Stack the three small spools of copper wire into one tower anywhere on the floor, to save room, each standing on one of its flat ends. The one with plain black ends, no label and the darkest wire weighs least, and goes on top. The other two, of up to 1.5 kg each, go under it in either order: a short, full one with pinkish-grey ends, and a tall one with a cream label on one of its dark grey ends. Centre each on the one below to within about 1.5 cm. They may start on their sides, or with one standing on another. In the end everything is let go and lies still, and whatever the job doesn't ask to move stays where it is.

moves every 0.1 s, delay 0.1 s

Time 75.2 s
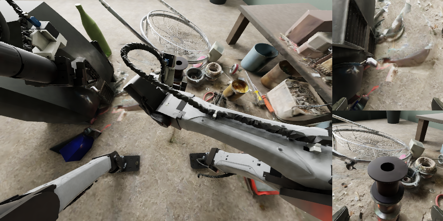C566 R507573319534522591594499465092 L427561303499587549600500503092

R498503501
R498503501
R498503500
R499504500
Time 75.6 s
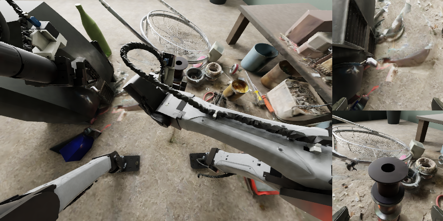C566 R506572319534521592594499465092 L427561303499587549600500503092

R499504500
R500504501
R500504500
R500504500
R500504500
R500504500
R500504500
R500503500
hold
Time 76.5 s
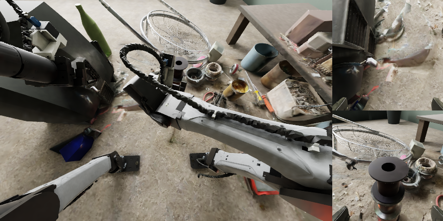C566 R506573319534521592594499466092 L427561303499587549600500503092

hold
hold
hold
hold
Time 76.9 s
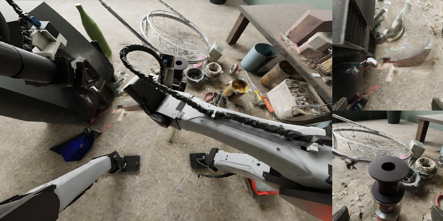C566 R506573319534522592594498466092 L427561303499587549600500503092

hold
hold
hold
hold
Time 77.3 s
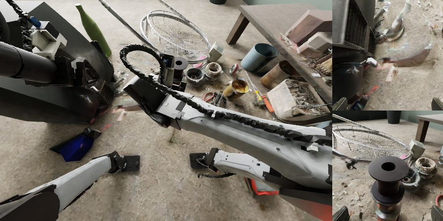C566 R506573319534522592594498466092 L427561303499587549600500503092

done
